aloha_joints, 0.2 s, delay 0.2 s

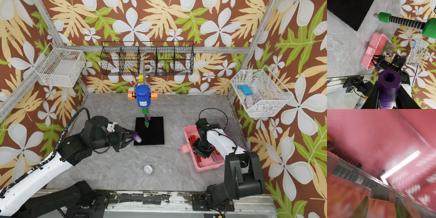R joints 9 83 52 -59 -1 51, 225 -267 53, -2 1 -100, -66 -75 1, 38. L joints -40 55 56 -33 14 -95, 216 73 268, 47 -71 -52, 48 -29 83, 25. Camera -127 -66 871, 64 1 -77, 2 -100 0
[-0.692, 0.958, 0.981, -0.582, 0.246, -1.651, 0.26, 0.159, 1.442, 0.901, -1.024, -0.012, 0.886, 0.40]

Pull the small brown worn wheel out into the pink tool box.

[-0.692, 0.958, 0.981, -0.582, 0.246, -1.651, 0.13, 0.154, 1.378, 1.090, -1.282, -0.001, 0.862, 0.40]
